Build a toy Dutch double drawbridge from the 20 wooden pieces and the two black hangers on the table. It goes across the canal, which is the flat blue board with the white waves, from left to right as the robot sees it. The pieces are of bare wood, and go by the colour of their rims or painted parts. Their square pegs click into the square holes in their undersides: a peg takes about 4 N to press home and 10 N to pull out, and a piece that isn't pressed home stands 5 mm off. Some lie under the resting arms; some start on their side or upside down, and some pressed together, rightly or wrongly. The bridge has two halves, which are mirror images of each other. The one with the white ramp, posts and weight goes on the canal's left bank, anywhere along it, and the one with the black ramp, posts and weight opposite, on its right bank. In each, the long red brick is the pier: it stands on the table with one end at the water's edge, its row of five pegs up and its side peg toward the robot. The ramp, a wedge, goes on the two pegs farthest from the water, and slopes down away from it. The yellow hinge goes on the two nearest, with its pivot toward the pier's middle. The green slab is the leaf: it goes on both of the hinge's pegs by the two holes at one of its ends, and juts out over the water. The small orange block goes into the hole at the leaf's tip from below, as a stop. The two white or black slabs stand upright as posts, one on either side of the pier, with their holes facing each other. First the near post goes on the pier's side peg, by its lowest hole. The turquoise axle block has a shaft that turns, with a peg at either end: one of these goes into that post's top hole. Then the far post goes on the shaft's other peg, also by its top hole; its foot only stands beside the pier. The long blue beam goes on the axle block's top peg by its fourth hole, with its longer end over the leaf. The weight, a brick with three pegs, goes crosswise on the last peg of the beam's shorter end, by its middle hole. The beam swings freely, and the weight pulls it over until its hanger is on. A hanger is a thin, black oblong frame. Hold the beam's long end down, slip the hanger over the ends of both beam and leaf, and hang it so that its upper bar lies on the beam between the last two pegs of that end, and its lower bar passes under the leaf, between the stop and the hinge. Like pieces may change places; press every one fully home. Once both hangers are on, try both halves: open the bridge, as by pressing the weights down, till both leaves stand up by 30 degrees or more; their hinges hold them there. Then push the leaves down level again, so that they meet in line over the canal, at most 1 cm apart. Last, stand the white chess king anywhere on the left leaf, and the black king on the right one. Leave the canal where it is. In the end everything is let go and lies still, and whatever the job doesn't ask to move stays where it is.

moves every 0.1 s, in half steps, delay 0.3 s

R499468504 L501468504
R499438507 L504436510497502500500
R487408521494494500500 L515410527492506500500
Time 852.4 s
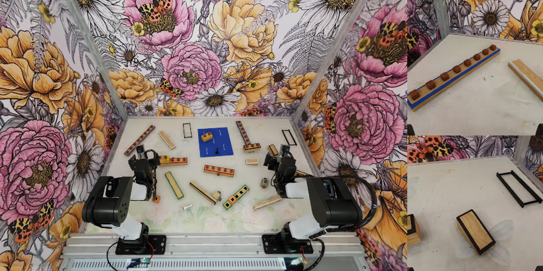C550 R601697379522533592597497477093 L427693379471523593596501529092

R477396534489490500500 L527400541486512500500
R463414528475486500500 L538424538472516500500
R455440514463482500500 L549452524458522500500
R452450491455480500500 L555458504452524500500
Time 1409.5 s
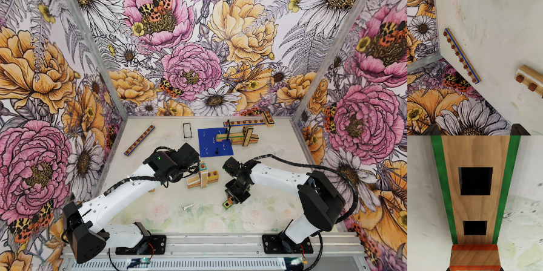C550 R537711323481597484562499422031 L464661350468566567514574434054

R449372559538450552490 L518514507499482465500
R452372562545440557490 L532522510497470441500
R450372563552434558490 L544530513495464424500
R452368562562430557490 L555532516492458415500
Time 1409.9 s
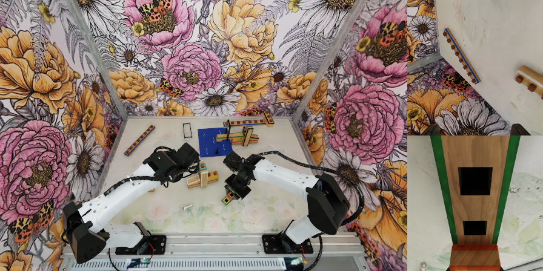C550 R533698328472595490570514430031 L465661350469568567519573435054

R452362562569430558490 L564528516490456408500
R453360564578430555490 L571520517489454407500
R453354569583432555490 L572516516485454405500
R452356571590434551490 L573508517482454405500
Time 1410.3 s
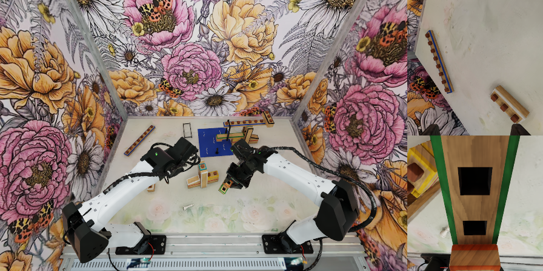C550 R529684335453588498581542458031 L469664352483577561554559441054

R453356572596436548490 L575502519480454407500
R456360572602438546490 L575494519478456407500
R457358573606438544490 L576488520476456405500
R459360575612442541490 L575480521472456407500
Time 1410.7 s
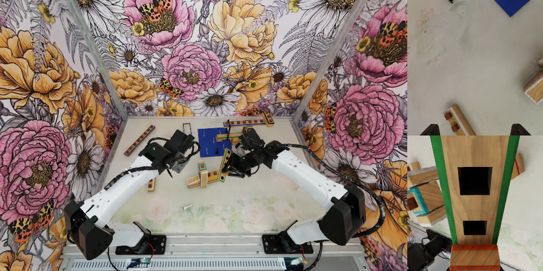C550 R526672343437577508577564497031 L476665354504584555586526455054

R459360575616444540490 L576474520469458407500
R462366575619446537490 L575466521466460407500
R463372573622448534490 L572460519463464407500
R466386573623450530490 L569450519461466407500
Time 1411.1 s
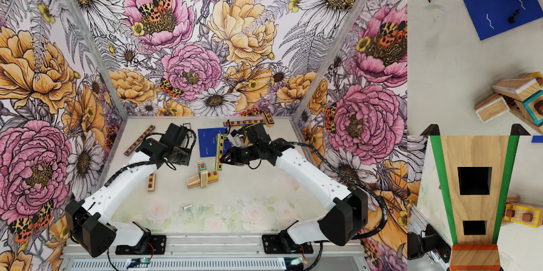C550 R522662351424563517564566541031 L484663358526583549596483477054

R466402571622454526490 L569442519458470407500
R472422568622458523490 L565434517454474408500
R474430562622460520490 L561428516451478408500
R480432557624462520490 L555422510447482409500
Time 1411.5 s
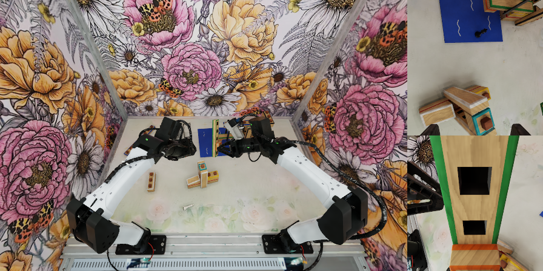C550 R519652361414544525545543579031 L490658360549575544583444503054

R483430551629464519490 L551418506444488409500
R490432541630468517490 L547412502439494414500
R494432534631470516490 L542410500438498415500
R499436524631474513490 L551428500448504431500
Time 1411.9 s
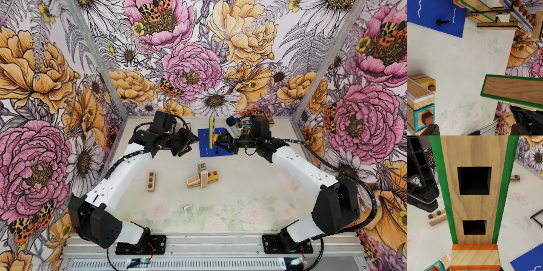C550 R516653369408529527529504596031 L495649363571560537552420531054

R503438517631476513490 L558448499459508445500
R507444507627480512490 L548466497475510463500
R511448503624482512490 L534476497486510475500
R510446499598486510490 L521482493493510484500
